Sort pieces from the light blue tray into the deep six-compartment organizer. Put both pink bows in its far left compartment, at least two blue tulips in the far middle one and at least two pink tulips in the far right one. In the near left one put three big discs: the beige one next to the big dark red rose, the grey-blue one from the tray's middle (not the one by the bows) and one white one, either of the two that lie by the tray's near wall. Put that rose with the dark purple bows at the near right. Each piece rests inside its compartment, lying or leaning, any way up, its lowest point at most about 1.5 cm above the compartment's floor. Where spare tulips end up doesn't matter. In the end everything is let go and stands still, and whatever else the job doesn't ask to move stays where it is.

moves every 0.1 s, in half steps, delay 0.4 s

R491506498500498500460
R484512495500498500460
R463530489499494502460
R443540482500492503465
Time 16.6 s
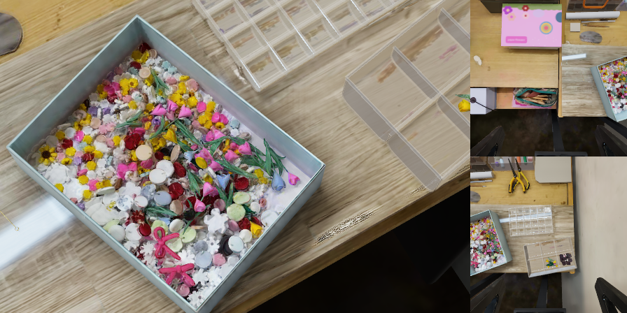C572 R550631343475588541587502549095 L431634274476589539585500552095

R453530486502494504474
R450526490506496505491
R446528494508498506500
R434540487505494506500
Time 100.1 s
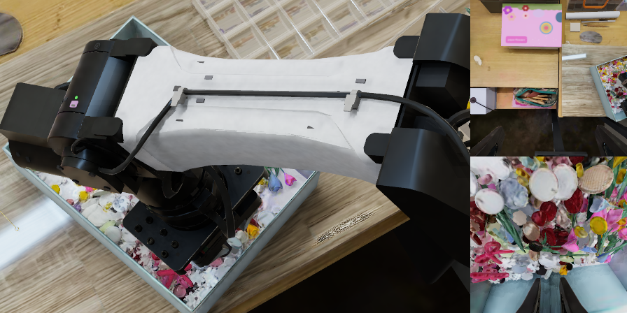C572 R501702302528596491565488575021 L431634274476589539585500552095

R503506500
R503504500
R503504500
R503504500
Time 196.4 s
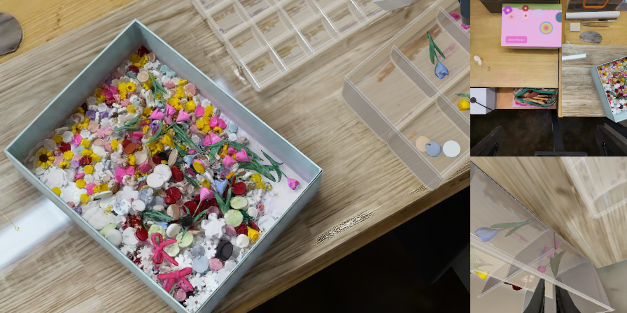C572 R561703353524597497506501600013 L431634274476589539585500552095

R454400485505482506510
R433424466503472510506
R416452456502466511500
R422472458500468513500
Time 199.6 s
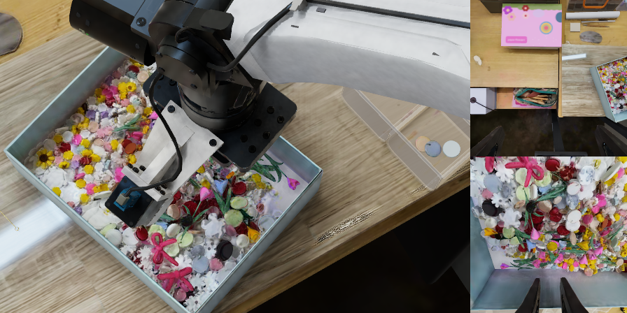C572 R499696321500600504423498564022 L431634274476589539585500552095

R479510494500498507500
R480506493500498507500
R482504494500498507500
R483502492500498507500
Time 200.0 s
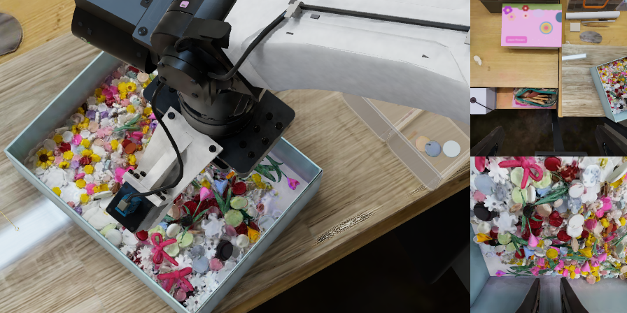C572 R498699321500600504423497563022 L431634274476589539585500552095

R483502492501498506500
R485502493501498506500
R485502493501498506500
R485502493501498506500
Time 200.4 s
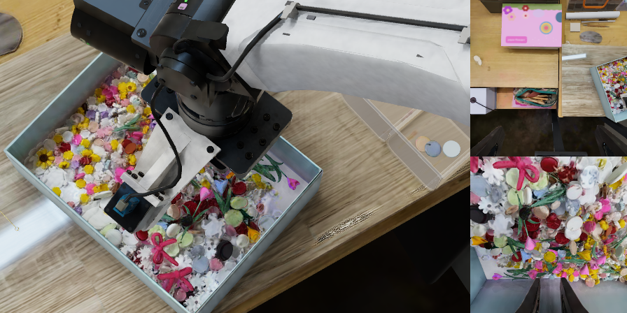C572 R498700321499600504423497563022 L431634274476589539585500552095

R485502493501498506500
R485502493501498506500
R485500493
R488500496
R489500494
R489500494
R489500494
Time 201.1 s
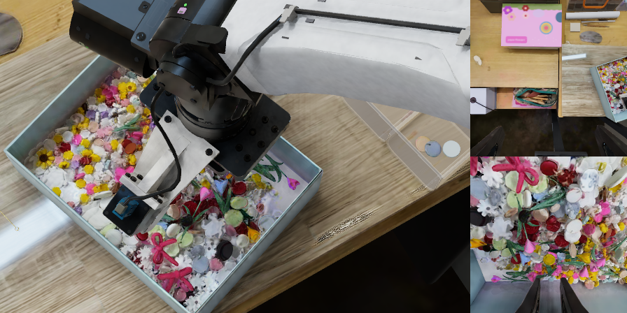C572 R497700321498600504422496563022 L431634274476589539585500552095

R489498494
R489498494
R491500496
R492500497
R492498497
R494500498
R494498498
R494498498
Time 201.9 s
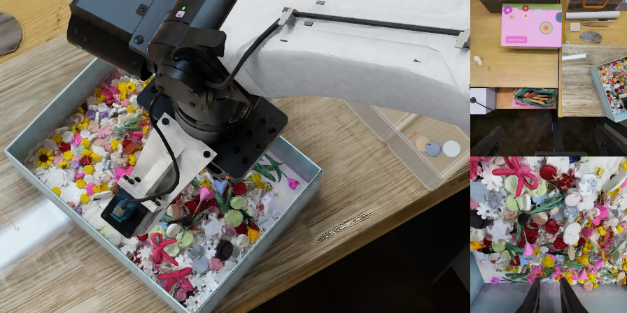C572 R496700321498600505422495562022 L431634274476589539585500552095

R494500498
R494498498
R494502495
R495506494
R495506494
R494504495
R492500497
R492500497
R492500497
R492500497
R492498497
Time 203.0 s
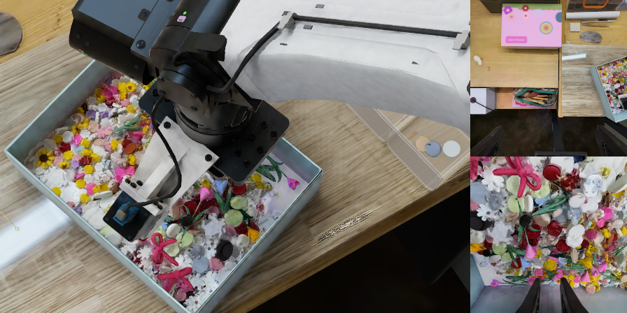C572 R497701320498600504422495562022 L431634274476589539585500552095

R492498497
R492498497
R492498497
R492498497
R492498497
R496498499
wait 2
R499504502
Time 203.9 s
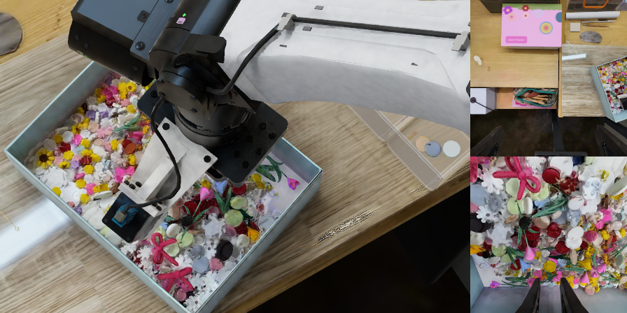C572 R496701320497600504422495562022 L431634274476589539585500552095

R500508500
R500512500
R503516500
R502516501
R500516500
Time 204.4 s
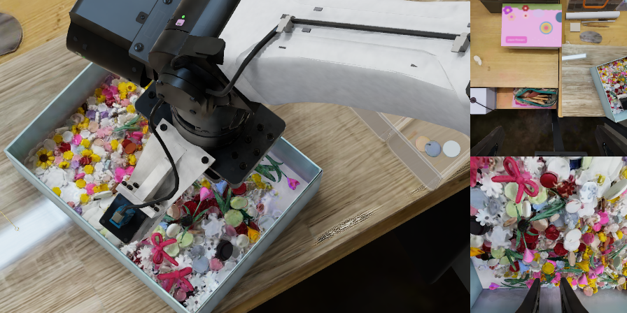C572 R496701320496600504422495562022 L431634274476589539585500552095

R502514501
R502512501
R503510500
R503508500
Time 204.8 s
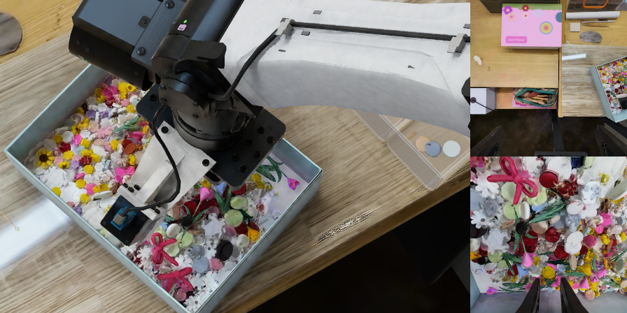C572 R496703320496600505422494562022 L431634274476589539585500552095

R503508500
R503506500
R503506500
R503506500
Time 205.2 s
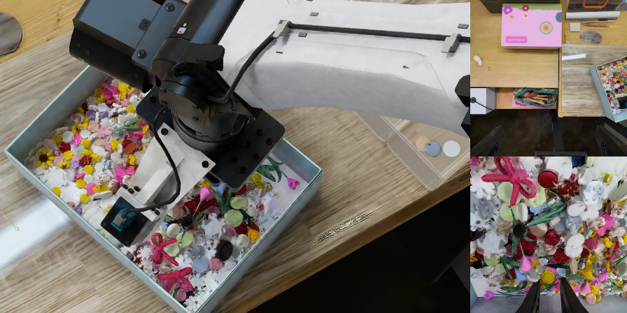C572 R496704320496600505422494562022 L431634274476589539585500552095

R503506500
R503506500
R503504500
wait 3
R503502500498500499489
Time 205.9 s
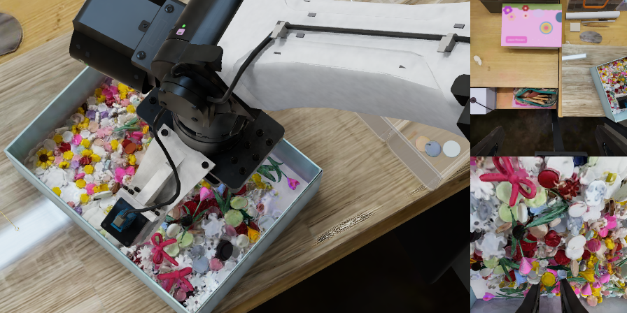C572 R496705320496600504422494562022 L431634274476589539585500552095

R503502500498500499489
R503502500498500499493
hold
hold
hold
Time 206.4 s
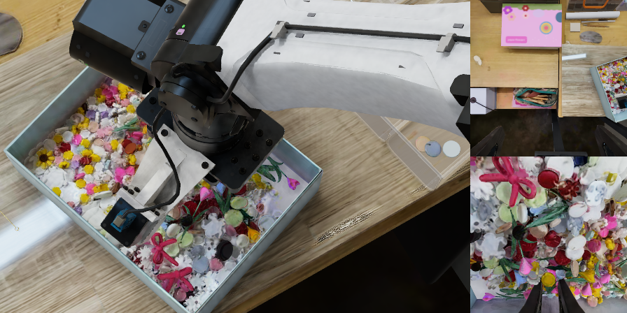C572 R496705320496600504422494562017 L431634274476589539585500552095

R502500501500500500506
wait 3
R501490498
R501480498
R501470498
R503460500
R499460502
R498460503
R496464505
R496468505
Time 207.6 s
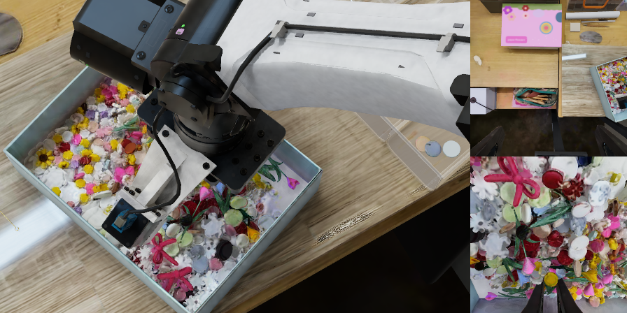C572 R496705319497600504422495562015 L431634274476589539585500552095

R495468504
R495468504
R494468505
R494468505
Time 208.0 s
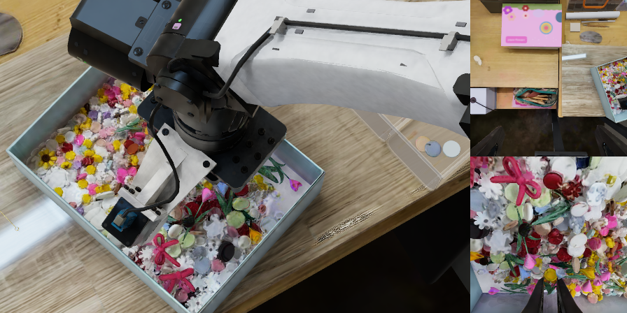C572 R496703319498600503422497562015 L431634274476589539585500552095

R494468505
R494470505
R494470505
R494472505
R494472505504500505500
R494474505504500505500
R494476505504500505500
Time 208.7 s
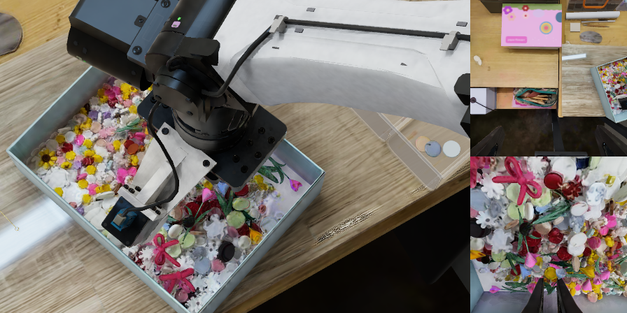C572 R497703319499600502422497562015 L431634274476589539585500552095

R494482505
R494486505
R492486504
R491486506504500505500
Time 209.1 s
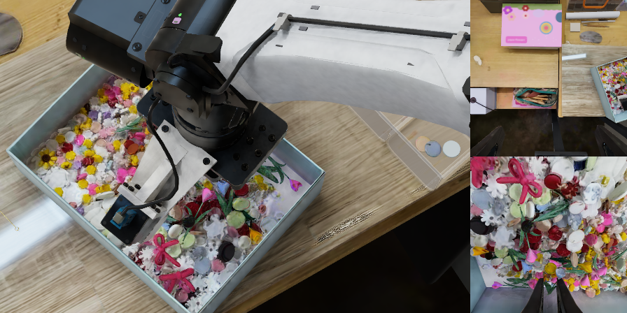C572 R497701319498600503422497562015 L431634274476589539585500552095

R491486506
R492486507
R491486506
R491486506
R491486506
R492486507504500505500
R492486507
R492486504
R492488504
R492488504
R494488505
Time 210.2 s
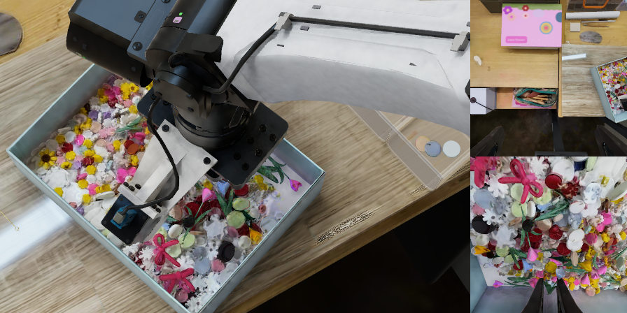C572 R497701319498600503422497562015 L431634274476589539585500552095

R494478505
R494468505
R495440506
R498418506
R525418514502502501500
R555430520501504496500
R573452523499506492500
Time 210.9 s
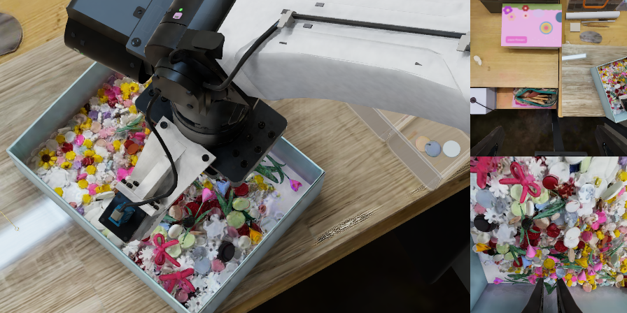C572 R496700319498600503422497562015 L431634274476589539585500552095

R584474529500506490500
R587490531500504490500
R594502532500504490500
R569506522500500490500
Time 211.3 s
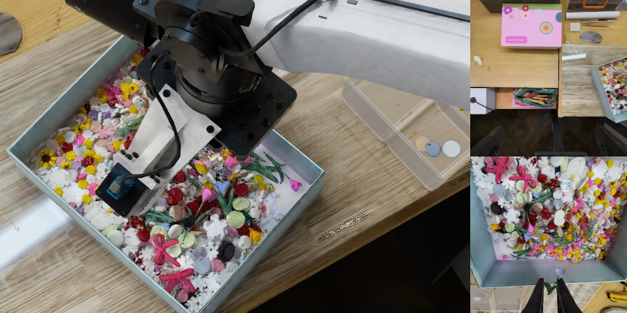C572 R498687322495600504424493564015 L431634274476589539585500552095

R567506524502500491500
R571506526503500492500
R589506532503502490500
R594502542504504491500
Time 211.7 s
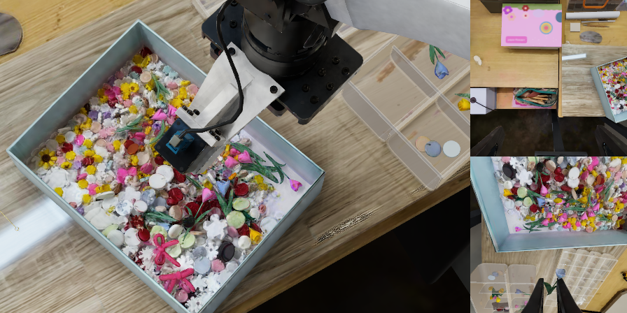C572 R511684327498600503428496569015 L431634274476589539585500552095

R592502540504502491500
R593506536503500490500
R595508534501500488500
R593510536503500487500
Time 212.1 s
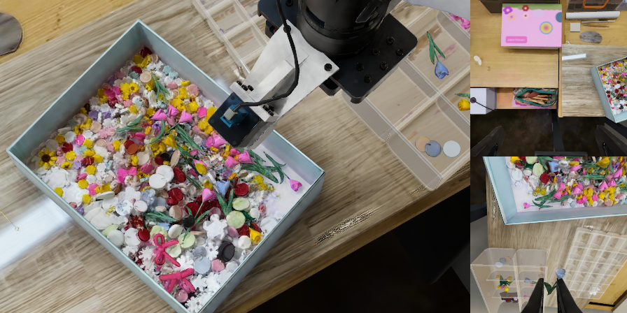C572 R520684330500600503430498571015 L431634274476589539585500552095

R593514533503500487500
R572540525501498488500
R551562519502496491500
R531574516502494494500
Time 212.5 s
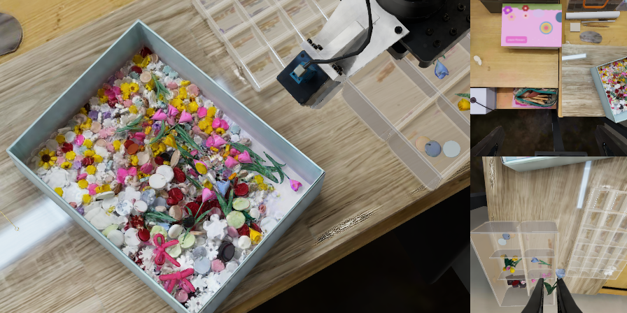C572 R535684338502600504435499576015 L431634274476589539585500552095

R519560517504494495500
R513556520504496495500
R508552516504496495500
R507552510504496495500
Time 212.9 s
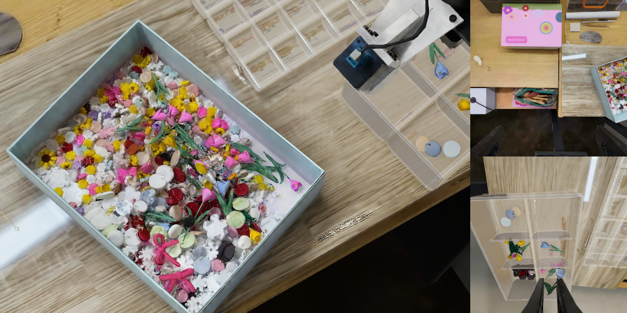C572 R545689341506600503437502578015 L431634274476589539585500552095

R510550507502496494500
R510542507502496494500
R510538507502498494500
R509538504499498494500
